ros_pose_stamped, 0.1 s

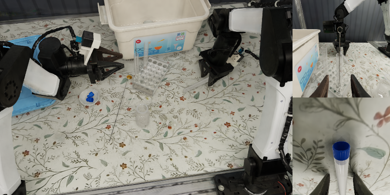R 358 -279 14, -6 15 -99, -94 -35 0, 34. L 371 16 136, 1 -100 1, -100 -1 0, 33. Camera -141 8 711, 54 -8 -84, -14 -99 0
right_pose: {position: {x: 0.3583, y: -0.2789, z: 0.0137}, orientation: {x: -0.818, y: 0.569, z: 0.066, w: 0.044}}
right_gripper: {position: 0.0343}
left_pose: {position: {x: 0.3711, y: 0.0164, z: 0.1359}, orientation: {x: 0.498, y: -0.495, z: 0.504, w: 0.502}}
left_gripper: {position: 0.0333}

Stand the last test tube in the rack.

right_pose: {position: {x: 0.3577, y: -0.2788, z: 0.0116}, orientation: {x: -0.818, y: 0.570, z: 0.063, w: 0.042}}
right_gripper: {position: 0.0000}
left_pose: {position: {x: 0.3652, y: 0.0188, z: 0.1382}, orientation: {x: 0.512, y: -0.481, z: 0.492, w: 0.514}}
left_gripper: {position: 0.0339}
